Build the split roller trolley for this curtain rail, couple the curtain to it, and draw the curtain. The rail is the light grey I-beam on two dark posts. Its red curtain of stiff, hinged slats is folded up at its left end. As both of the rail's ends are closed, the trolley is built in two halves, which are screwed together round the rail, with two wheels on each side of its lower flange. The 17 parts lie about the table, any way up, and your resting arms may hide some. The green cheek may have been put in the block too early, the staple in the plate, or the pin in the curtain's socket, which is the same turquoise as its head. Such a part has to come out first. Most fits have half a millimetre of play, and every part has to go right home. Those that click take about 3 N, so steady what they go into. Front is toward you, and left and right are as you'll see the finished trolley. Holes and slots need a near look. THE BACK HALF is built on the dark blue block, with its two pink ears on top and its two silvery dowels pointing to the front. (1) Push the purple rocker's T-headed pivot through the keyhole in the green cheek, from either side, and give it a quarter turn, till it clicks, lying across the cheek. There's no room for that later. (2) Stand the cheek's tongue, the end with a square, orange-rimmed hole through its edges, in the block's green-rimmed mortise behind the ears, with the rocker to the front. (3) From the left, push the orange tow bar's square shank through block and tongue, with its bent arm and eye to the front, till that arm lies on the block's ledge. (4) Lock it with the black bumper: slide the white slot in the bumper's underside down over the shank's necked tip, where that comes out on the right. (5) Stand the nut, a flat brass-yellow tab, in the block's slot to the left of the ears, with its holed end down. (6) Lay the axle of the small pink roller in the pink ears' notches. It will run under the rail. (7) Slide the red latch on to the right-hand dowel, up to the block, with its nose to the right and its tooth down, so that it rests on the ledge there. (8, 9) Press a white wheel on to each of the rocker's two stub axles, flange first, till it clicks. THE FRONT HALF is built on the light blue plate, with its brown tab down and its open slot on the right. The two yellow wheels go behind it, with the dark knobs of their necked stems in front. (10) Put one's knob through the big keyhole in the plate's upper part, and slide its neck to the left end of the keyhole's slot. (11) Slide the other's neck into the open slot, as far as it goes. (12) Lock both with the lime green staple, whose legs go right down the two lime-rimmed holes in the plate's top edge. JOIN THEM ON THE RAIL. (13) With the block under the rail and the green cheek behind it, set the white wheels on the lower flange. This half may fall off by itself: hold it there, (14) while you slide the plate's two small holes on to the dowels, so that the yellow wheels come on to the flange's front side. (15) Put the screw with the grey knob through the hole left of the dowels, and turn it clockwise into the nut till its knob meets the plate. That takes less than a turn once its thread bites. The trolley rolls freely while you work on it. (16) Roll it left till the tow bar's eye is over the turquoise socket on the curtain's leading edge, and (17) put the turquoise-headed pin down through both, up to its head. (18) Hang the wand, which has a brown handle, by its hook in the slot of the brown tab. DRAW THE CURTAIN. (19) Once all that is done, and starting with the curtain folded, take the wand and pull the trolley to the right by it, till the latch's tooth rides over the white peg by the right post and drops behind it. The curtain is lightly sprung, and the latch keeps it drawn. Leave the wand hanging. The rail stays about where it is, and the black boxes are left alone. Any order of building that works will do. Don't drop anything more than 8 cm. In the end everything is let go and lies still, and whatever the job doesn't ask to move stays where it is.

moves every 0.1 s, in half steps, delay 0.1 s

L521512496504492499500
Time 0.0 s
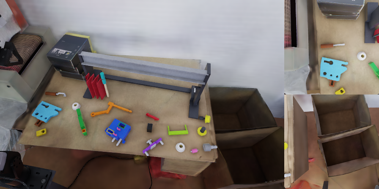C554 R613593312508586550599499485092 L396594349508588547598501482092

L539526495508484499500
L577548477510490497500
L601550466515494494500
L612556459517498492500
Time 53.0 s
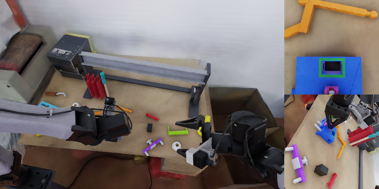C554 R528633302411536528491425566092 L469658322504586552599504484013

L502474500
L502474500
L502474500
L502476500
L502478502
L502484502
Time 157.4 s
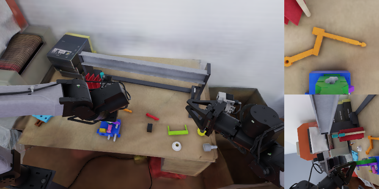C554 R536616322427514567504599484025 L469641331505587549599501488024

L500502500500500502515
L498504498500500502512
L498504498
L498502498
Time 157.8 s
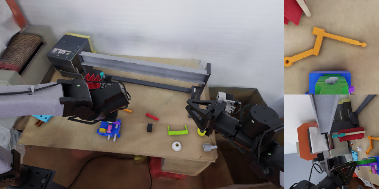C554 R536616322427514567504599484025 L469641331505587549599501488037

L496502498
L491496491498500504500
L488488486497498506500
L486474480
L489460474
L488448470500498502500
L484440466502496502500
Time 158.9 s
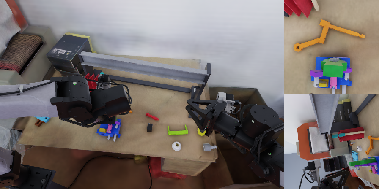C554 R536616322427514567504599484025 L470628322501586551600502495037

L468554512511460522463
L471564519507470521463
L472540515504484513485
L470526510503490510500
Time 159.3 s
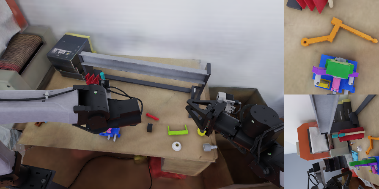C554 R536616322427514567504599484025 L467638323484584552599512512000

L477516505501494506500
L488508502
L492506503
L492504501
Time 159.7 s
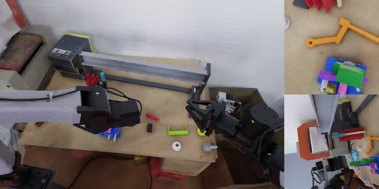C554 R536616322427514567504599484025 L465639324482583552598513514000

L492504501
L492504501
L492504501
L494502501
L496500501
hold
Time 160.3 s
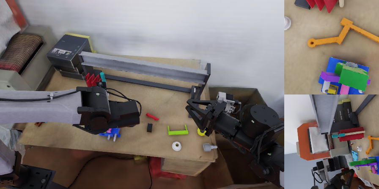C554 R536616322427514567504599484025 L464640324481583552598514514000

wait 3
L498508502
L498516504502498498500
L494520503
L496518503
L498512504
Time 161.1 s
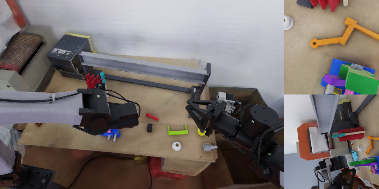C554 R536615322427514567504599484025 L462643324478582552598516515000

L500504504500500496500
L504498502
L506494501
L506494501
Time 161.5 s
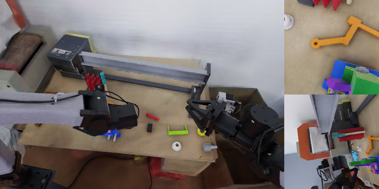C554 R536615322427514567504599484025 L462644325478582552597516516000

L504494500
L504494500
L504494500
L502494498
L502494498
L500494498
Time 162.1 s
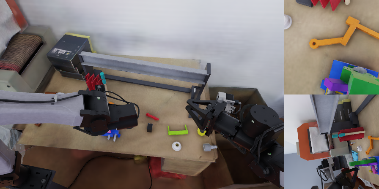C554 R536615322427514567504599484025 L462644325479582553598515516000

L500494498
L500494498
L500494498
hold
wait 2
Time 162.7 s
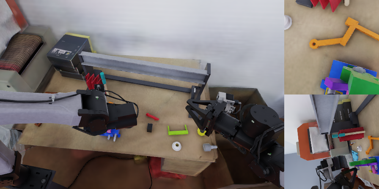C554 R536615322427514567504599484025 L462643325480582553598514516000

L500508500
L502516502500500498500
L500522502
L498524502
L498522504
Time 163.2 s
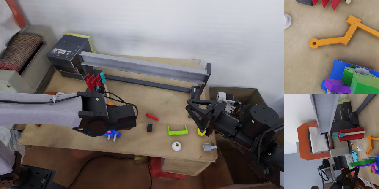C554 R536616322427514567504599484025 L461646325479582553598514515000

L498522504
L498520504
L498518502498500498500
L498514502
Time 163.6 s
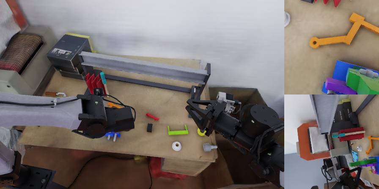C554 R536616322427514567504599484025 L460649325480582553598514515000

L498510502498500500500
L498508502
L498506502
L498506500
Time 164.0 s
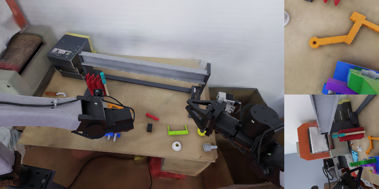C554 R536616322427514567504599484025 L460650325480582553598514515000

L500504500
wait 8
L502504498
L502506498
L502508500
L500510500
L498510500
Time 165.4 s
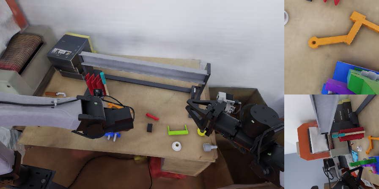C554 R536616322427514567504599484025 L460650325481583553598513515000

L498508500
L498506500
L498506500
L498506500
L498506500
L498506500
L498504500
L498504500
L498504500
L498504500
L498504500
L498504500
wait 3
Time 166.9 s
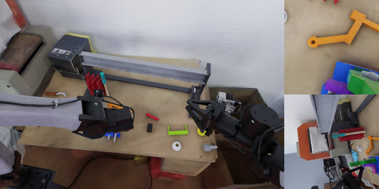C554 R536616322427514567504599484025 L460651325480583552598514515000

hold
L498492498
L499482496500500504500
R494498485514490484500 L504466497
R488496470528480469500 L511452495
R472494464546470455514 L530442500502500496500
R457488458559462449514 L544440501503500488500
R437498470565458446508 L537442494515498464500
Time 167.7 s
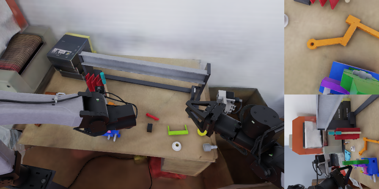C554 R532616318422516561524597505039 L464645326482583553598511515000

R425504487569458444500 L526444485523500440500
R414528508570458442500 L489460462532500419500
R409542521572458442500 L469462454538498404500
R403552534573456445500 L458468450535496412500
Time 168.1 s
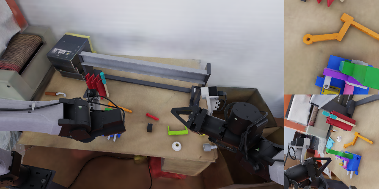C554 R520626320417526549547580537039 L455646318505579561598485512000

R398556542573456445500 L459472455532496423500
R397566552573454445500 L480466463523498444500
R396574556573454445500 L492462469515500460500
R406584563571454444500 L508460485510496471500
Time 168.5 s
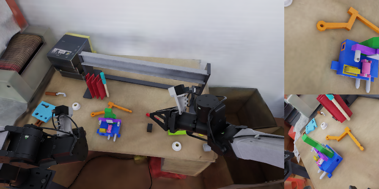C554 R504640328415536539553549569039 L449646310523572566593464507000

R412596564568454442500 L506468497509494479500
R423596567568456442500 L503472504508494483500
R431598566566456442500 L503474504508496485500
R451582556546470455500 L503474504506496487500
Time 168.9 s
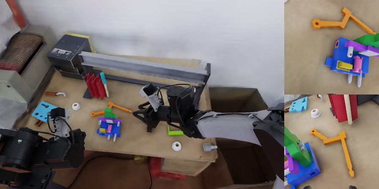C554 R492651338417544534544515589039 L449645310524571567592462508000

R466568546528482471500 L506474503506496487500
R482550528510492483500 L506476503505498489500
R490540519501498490500 L506484503505498493500
R497528512497500492500 L504488502
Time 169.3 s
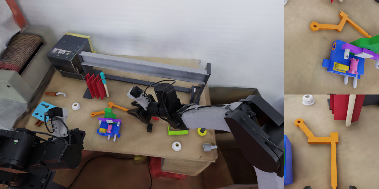C554 R487658344418547533538500593039 L449643310526568569590457508000

R499520508497500494500 L504494500
R499516506497502494500 L504496499
R501518504497502494500 L504496499
R501518504495502493500 L504496499
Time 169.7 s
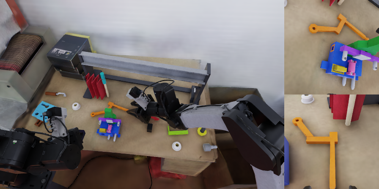C554 R487659345418547533538499593039 L449642310527567569590456508000

R501518504495502493500 L504496499
R501516504495502495500 L504498499
R502514500 L504498500
R502510500
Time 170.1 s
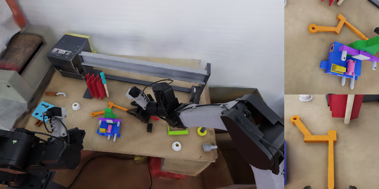C554 R487661345420550533538500592039 L450642310527567569589456508000

R500504500
hold
hold
hold
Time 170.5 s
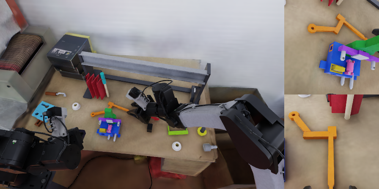C554 R487661345420550533538501592039 L450642310527567569589456508000

R481510508
R462522515
R454528516
R455528507
R466518502
